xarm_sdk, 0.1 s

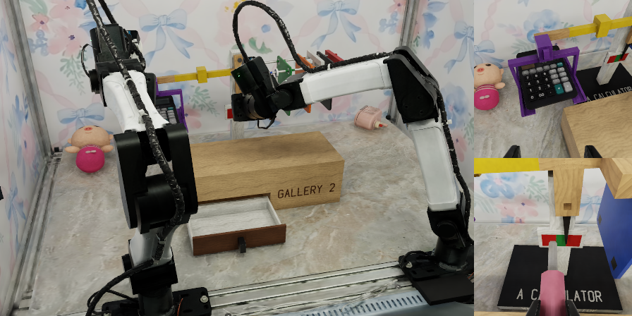R 426 37 228, 91 3 -40, 2 -100 -1, 18. L 320 296 327, 86 -23 -45, -26 -97 0, 44. Camera -658 297 701, 85 -19 -49, -21 -98 0
right.set_servo_cartesian([425.6, 37.1, 228.3, -178.1, -66.2, -0.3])
right.set_gripper_position(162)
left.set_servo_cartesian([320.4, 296.0, 327.3, 179.5, -63.5, -14.5])
left.set_gripper_position(405)

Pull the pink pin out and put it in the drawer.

right.set_servo_cartesian([415.3, 26.8, 236.5, -179.2, -65.9, -0.2])
right.set_gripper_position(0)
left.set_servo_cartesian([320.4, 296.2, 327.5, 179.6, -63.5, -14.5])
left.set_gripper_position(406)
